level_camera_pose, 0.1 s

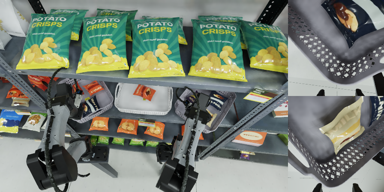R 299 746 337, 50 83 25, 72 -56 40, 35. L -370 744 374, -23 94 27, 95 27 -14, 35. Camera 865, -1 84 55, 100 1 0
R575687334550583525572444540035 L407686343477594527595527486035

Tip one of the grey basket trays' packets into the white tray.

R573687334553581525564442551036 L408687343479594528596526486036
